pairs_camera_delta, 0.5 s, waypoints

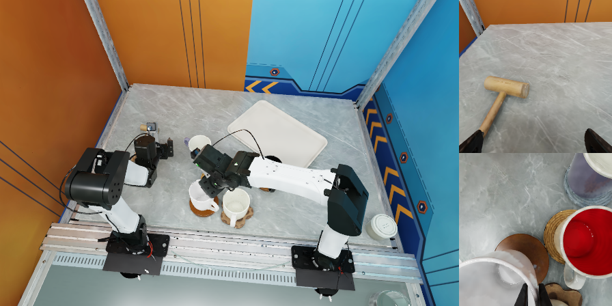R -67 100 824, -38 24 90, 69 -57 44, 10. L -288 -51 991, -8 -54 84, 99 1 11, 93. Camera 867, 3 -56 -83

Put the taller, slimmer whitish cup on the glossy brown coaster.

R: position x=-1 y=+0 z=+13 rotation rx=+1.1 ry=+2.2 rz=+0.4 grip=-10 | L: position x=+0 y=+0 z=+0
